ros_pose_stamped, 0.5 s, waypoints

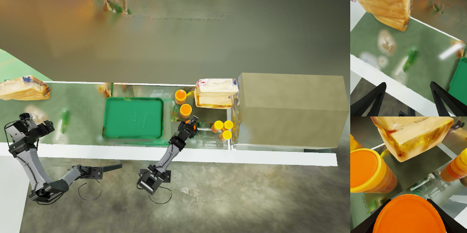R 344 -450 101, 61 -37 -70, -52 -86 -1, 71. L 265 408 240, 49 28 -83, 50 -87 0, 92. Camera 138 -340 1262, 22 0 -98, 5 -100 1
right_pose: {position: {x: 0.3442, y: -0.4498, z: 0.1008}, orientation: {x: 0.888, y: -0.249, z: 0.373, w: 0.102}}
right_gripper: {position: 0.0711}
left_pose: {position: {x: 0.2650, y: 0.4083, z: 0.2396}, orientation: {x: -0.924, y: -0.245, z: -0.283, w: 0.076}}
left_gripper: {position: 0.0918}

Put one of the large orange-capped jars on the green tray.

right_pose: {position: {x: 0.3390, y: -0.4465, z: 0.0977}, orientation: {x: 0.892, y: -0.250, z: 0.362, w: 0.101}}
right_gripper: {position: 0.0448}
left_pose: {position: {x: 0.2651, y: 0.4083, z: 0.2397}, orientation: {x: -0.925, y: -0.245, z: -0.282, w: 0.076}}
left_gripper: {position: 0.0916}
